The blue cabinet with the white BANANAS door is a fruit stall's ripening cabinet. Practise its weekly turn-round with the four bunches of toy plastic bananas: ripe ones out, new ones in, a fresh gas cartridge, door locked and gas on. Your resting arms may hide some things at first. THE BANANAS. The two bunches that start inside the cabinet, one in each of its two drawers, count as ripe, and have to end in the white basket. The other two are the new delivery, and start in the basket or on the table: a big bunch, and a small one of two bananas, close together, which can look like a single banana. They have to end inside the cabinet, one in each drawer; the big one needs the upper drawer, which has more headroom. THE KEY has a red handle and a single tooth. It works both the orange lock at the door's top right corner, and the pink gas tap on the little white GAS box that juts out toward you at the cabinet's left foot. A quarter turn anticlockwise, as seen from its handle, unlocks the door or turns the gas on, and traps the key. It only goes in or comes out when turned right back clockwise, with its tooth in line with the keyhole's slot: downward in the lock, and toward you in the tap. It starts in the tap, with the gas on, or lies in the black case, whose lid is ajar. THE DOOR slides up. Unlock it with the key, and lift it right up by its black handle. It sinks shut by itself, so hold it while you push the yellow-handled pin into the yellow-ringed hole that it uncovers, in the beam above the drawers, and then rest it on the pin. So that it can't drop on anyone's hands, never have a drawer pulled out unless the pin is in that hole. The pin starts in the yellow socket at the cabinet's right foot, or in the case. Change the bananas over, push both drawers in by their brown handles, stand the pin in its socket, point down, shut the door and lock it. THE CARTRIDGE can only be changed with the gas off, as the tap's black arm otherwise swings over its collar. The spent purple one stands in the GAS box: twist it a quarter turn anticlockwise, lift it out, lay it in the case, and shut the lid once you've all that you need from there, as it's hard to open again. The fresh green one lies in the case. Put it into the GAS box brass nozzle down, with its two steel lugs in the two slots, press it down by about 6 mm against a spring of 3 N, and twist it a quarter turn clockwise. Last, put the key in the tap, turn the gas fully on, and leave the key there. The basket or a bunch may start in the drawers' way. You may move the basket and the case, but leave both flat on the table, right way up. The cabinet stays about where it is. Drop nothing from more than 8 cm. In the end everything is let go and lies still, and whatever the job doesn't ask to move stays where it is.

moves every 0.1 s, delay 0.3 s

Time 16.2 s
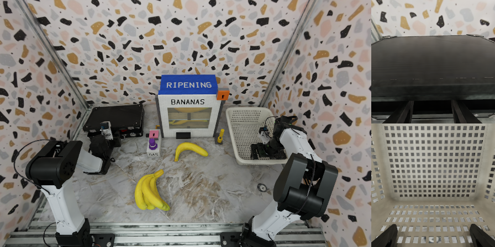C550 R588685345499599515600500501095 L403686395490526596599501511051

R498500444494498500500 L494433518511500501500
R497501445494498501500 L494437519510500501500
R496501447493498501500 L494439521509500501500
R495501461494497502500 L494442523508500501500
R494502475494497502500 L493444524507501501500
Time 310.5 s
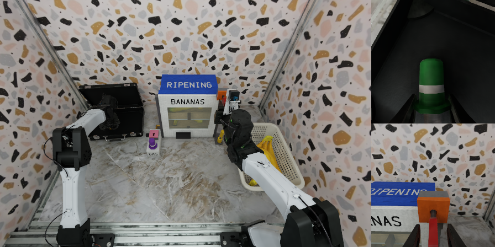C550 R536618384498502600600498502036 L389697408462585537581511558043

R500497499
R500497499
R500496484
R500496469
R501497469
R495499463500497502514
R488504463497494503514
R487512466495493503508
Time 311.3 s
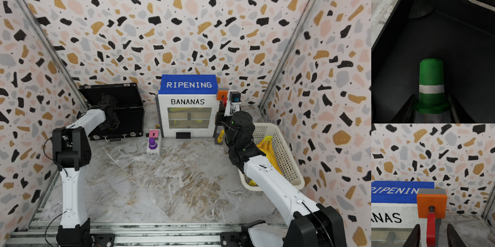C550 R537617380498501600600498502036 L389697408462585537581511558043

R481511472494490505500 L501485499
R476513479493486507500 L501470500
R475516485492486506500 L501466500
R475515485493485506500 L502455499504501501490
R474512485493485507500 L504453493505502501490
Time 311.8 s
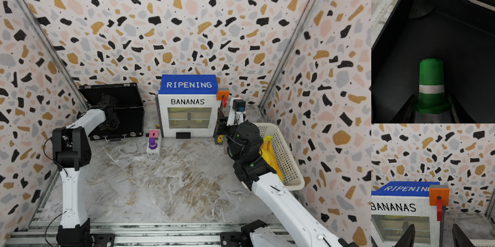C550 R533614368491501600600502509050 L389697407462585536581512558043

R472509483494484508500 L505445489505502501490
R478508486495488506500 L505451493506502501490
R477506485495487506500 L514456487509507502490
R474505483495485507500 L523465479510511503490
R474504482496484507500 L527470477510513504490
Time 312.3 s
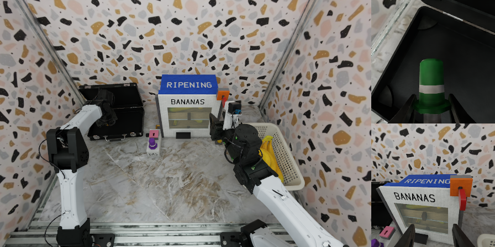C550 R524617363475507596596511525050 L389685406462584539581510558043

R471502481496483508500 L530461486516515504490
R470502480495482509500 L530456491521516503490
R471503481495483508500 L526460491519514503490
R471503480495482509500 L528460491520515502490
R470502479495482509500 L531460491521516502490
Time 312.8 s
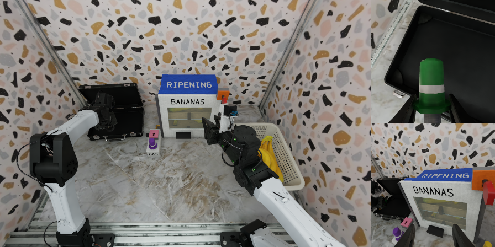C550 R515618358459509591590519539050 L395678395464580547587511548043

R472502480495483508500 L530465490518515502490
R471502480495483509500 L532462489519516502490
R470503480495482509500 L533460489520517501490
R472503482495483508500 L530464488518516501490
R471504482495482508500 L532462487518517501490
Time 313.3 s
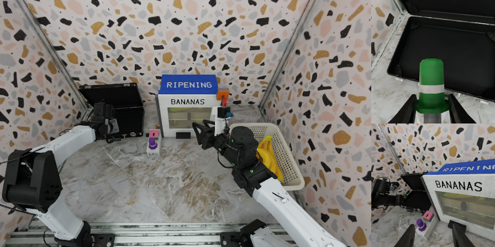C550 R505618351442510581579530553050 L404671386470571564594509534043

R470503481495482509500 L534461486519518501490
R472502481496483509500 L532465486517517501490
R471501480496482509500 L533464484518517501490
R471502480496482509500 L534462483519517501490
R473503481496483508500 L532466483517516501490
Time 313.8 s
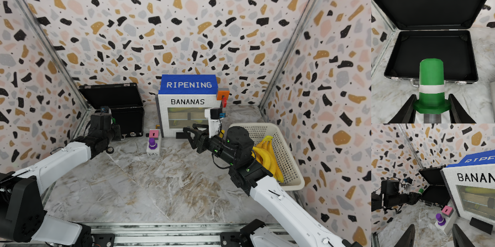C550 R495618344427509568565541564050 L413663378480559578598509518043

R472503479496483509500 L533464482517517501490
R472503478495482509500 L533462481518517501490
R474502480496483509500 L531467481517516501490
R474502480496483509500 L533466479517517501490
R473501478496482509500 L534465478518518501490
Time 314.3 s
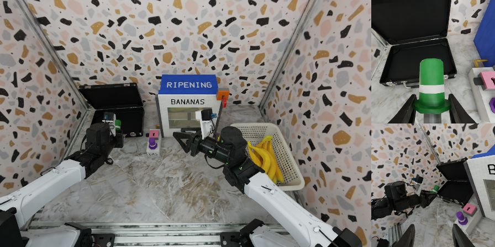C550 R486618338415505552547550572050 L423655369493547588599511502043

R475501479496483508500 L532467480516517501490
R474500484497487507500 L532465478517517501490
R473499490499490506500 L533464476517517501490
R474497493500493505500 L531468477516516501490
R483493495501496504500 L532467475516517501490
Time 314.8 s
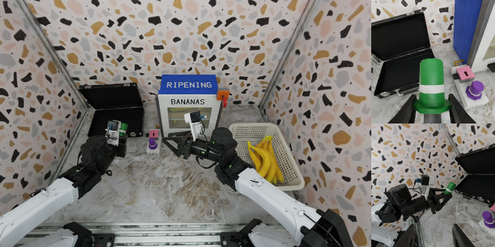C550 R476618332406500535529559576050 L433648361508534594598516486043

R492487495503498504500 L532467474517517501490
R498486495504499504500 L530469475516516501490
R498489496503499503500 L529469475516515501490
R498491496503499503500 L526469478515514500490
R498491496503499503500 L524472479513513500490
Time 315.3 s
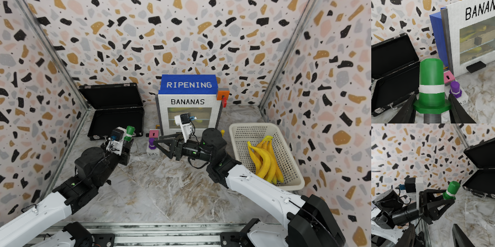C550 R470620330404499528522562575050 L444640351524521595593524471043

R498491496503499503500 L520474482512512499490
R498492496502499502500 L516477486510509499490
R498493496502499502500 L514480487509508498490
R498493496502499502500 L513481488509508498490
R498494496 L512481489508508497490
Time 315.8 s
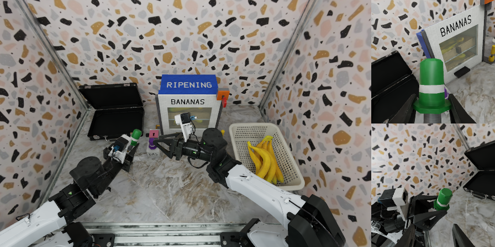C550 R470619330404498528521561576050 L452634344537512592587531461043

R498494496 L511481489508507497490
R498494496 L512480489508507497490
R498494496 L513481488508508497490
R498494496 L511481490508507497490
R499494496 L508483492507506497490
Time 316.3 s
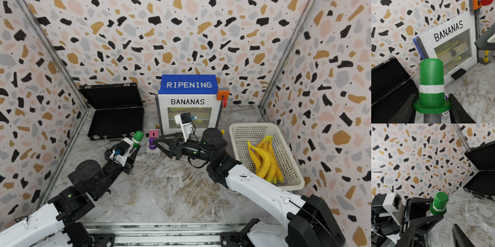C550 R470619330404498528521561576050 L455632342541509591584534458043

R499495497 L507484493506505496490
R500496498 L506485494505505496490
R500497499 L506485494505505496490
R501497499 L506486494505505496490
R501497499 L506486494505504496490
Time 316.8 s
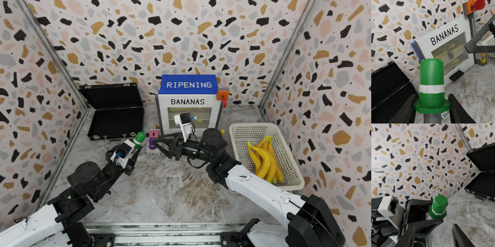C550 R469618330404497528520561577050 L457631340544507590583536457043

R501497499 L506486495505504496490
R501497499 L506486495505504496490
R501497499 L505486495505504496490
R501497499 L505486495505504496490
R501498499 L505486495504504496490
R501498499 L505486495504504495490
R501498499 L505486495504504495490
R500498499 L505486495505504496490
R500498499 L505486495505504496490
L505486495505504496490
R488500503497500501500 L505486495504504495490
R478502506495501502500 L505486495504504495490
R475503507494502502500 L505486495504504495490
R477509511493503500500 L505486495505504496490
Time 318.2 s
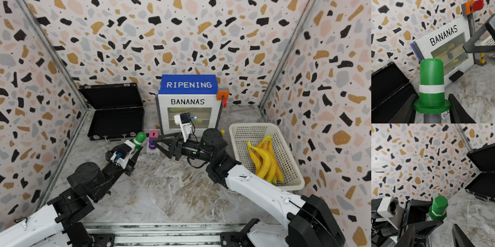C550 R469617329404496527520561577050 L457631340544507589582536456043

R481509513494504500500 L505486495505504496490
R482506513495504500500 L505487496504504496490
R485507511496503500500 L505490496503504497490
R487508510497503499500 L505491496503504497490
R489507509498502499500 L504491496503503497490
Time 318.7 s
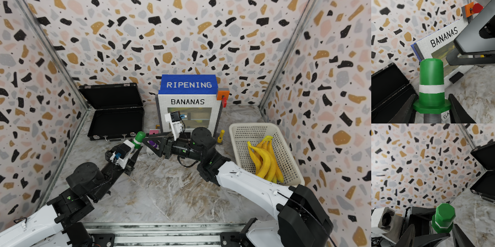C550 R461616330404495527518565574050 L457630340545505589583536457043

R488507508 L505491496503504497490
R487507506 L506492496503504498490
R487507505 L506493496502504498490
R489507505 L506493496502504498490
R493506505 L506493496502504498490
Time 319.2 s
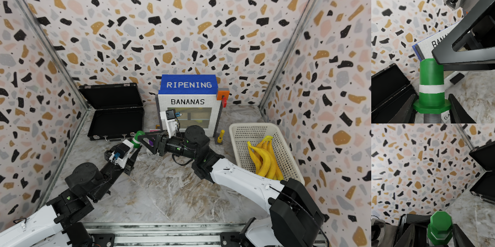C550 R457616333404496529519566573050 L457629340544504590583536457043

R495506504 L506494496502504498490
R496507504 L506494496502504498490
R496507503 L506494496502504498490
R496507503 L506494496502504498490
R496507503 L506494496502504498490
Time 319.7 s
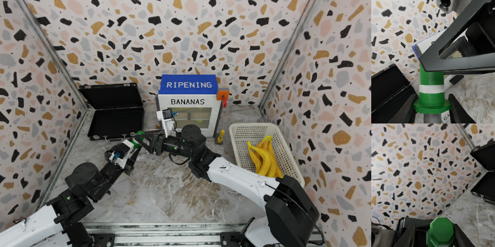C550 R454616333404496529519566572050 L457629340544504589583536457043

R496507504 L504494497502503498490
R497507504 L502495498502502498490
R497507504 L501496499
R498506503 L500497499
R498506503 L500497500
R498506503 L499498500
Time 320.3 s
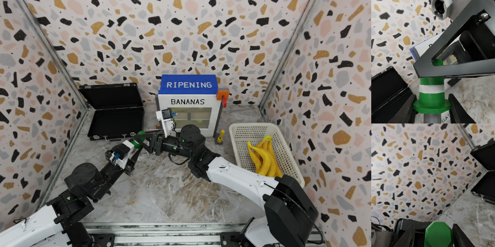C550 R454617333404496529519566572050 L459628339547502588582535455043

R498506503 L499498500
R498506503
R498506503 L499498500
R499503502 L499498500
L499498500
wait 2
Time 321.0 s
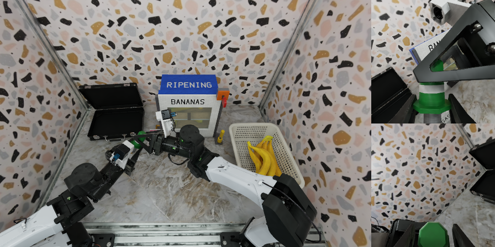C550 R453618334404497529520567572050 L459628339548502588582535455043

hold
hold
hold
hold
hold
R500500499500500500460
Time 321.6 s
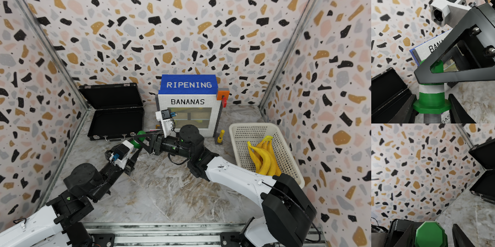C550 R453618334404497529520567572050 L459627339548501588582535455043

R499499498500500500460
R500499498500500500469
R500500499499501500472
R500500499499500500472
R500500499499500500472
hold
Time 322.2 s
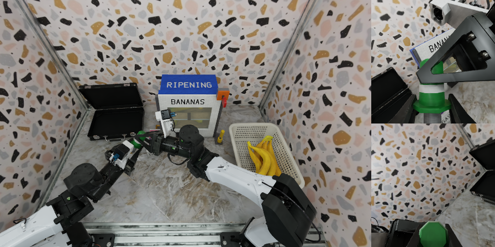C550 R453618334404496529520566572029 L459627339548502588582535455043

hold
L500499500500500500526
L500500500500500500526
L500500500500500500524
L500503500
R501498500 L500505501
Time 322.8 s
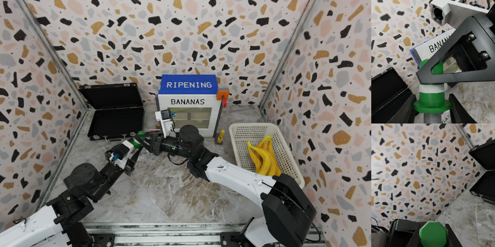C550 R453618334404497529520567572029 L459627339548501588582535455055

R501498500 L501506501498500502500
R501498500 L501507501498500502500
R501498500 L501507501498500502500
R501498500 L501507501498500503500
R501498500 L501508501497500503500
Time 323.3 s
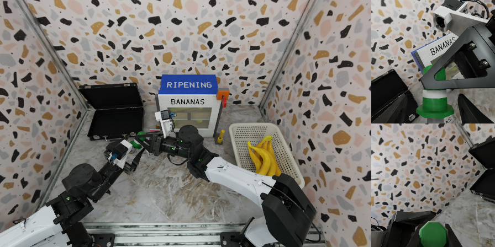C550 R453618334404497529520567571029 L459625339548499588583534456068

R501498500 L501509501497500503500
R501498500 L501509501497500503500
R501498500 L501508501497500503500
R501498500 L501508501497500503500
R501498500 L493509488497500503500
R501498500 L486508475497500503500
R501498499 L487510476497500503500
R501498499 L481520478495499505500
R501498499 L476532483493498508500
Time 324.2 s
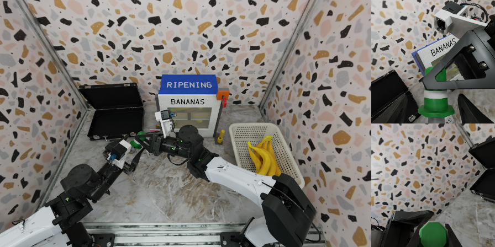C550 R453618334404497529520567571029 L458624337548496588583534456068

R501498499 L475540483491498510500
R500498499 L473543494491501509500
R500498499 L472547507490503509500
R500498499 L477555514487505511500
R507503501504498498490 L496554515484517510500
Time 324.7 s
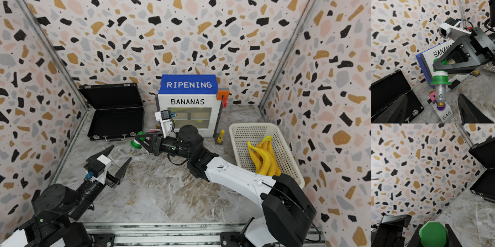C550 R453618334404497529520567571029 L448621326549490587584532457068

R513509503507496495490 L512548516484527508500
R520517504512492491490 L521546521482532507500
R526525505514489488490 L523542522483533505500
R528531501516487486490 L524530518487534504500
R528535498516485485490 L521515518492532502500
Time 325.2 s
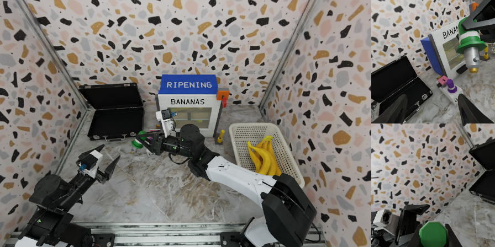C550 R455619335404498528520564574029 L436636336548505588582534453068

R527537495516483484490 L517508521495530502500
R527537495516483484490 L514512522494529503500
R527538495516483484490 L512517522493528503488
R526536496516482484490 L510523520490527503488
R526535498517482484490 L510528518487526503493
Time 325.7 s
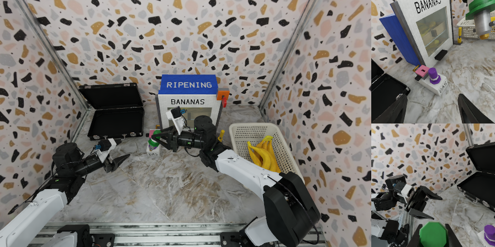C550 R467628339402508518520545587029 L442652348573525564559524423068

R526537499516482484490 L509531516484526503500
R527542498513482484490 L508532514483525503500
R528545495511482484490 L507534510481525502500
R524539492508484487490 L508533503480523501500
R518532488504486490490 L510530497480520500500
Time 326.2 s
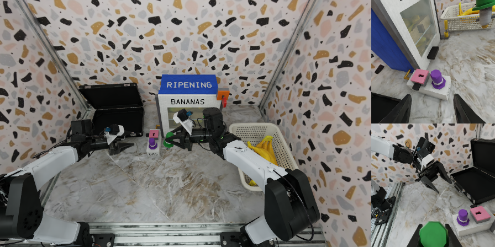C550 R479638342403523508513519597029 L445659364585535538533522408056

R513525486501488494490 L510525490480517499500
R508518487499491497490 L510516485482513498500
R505514489496493499490 L513512481484510497500
R503510491495495500490 L515510479485506497500
R501508492494496501490 L516509481487504497500
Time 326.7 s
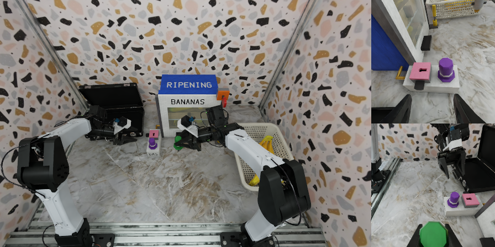C550 R487649344407538501502503600029 L446669375588544515510514402056

R501507493493497501490 L513508485488503497500
R501507493493497501490 L511510487488502497500
R501507493493497501490 L510511488487501497500
R500506494493497501490 L511512488487501497500
R500506494493498501490 L512514487486501497500
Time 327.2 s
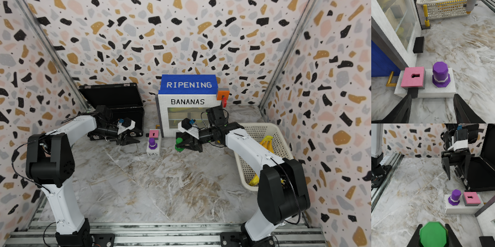C550 R488651343408539500500500600029 L451671373589545508503512401056

R500506494492498501490 L510514487486500497500
R500507494492498501490 L507514487486500497500
R500507494492498501490 L505513487486500497500
R500507494492498501490 L504511487487501497500
R501507494492498501490 L504511486487501497500
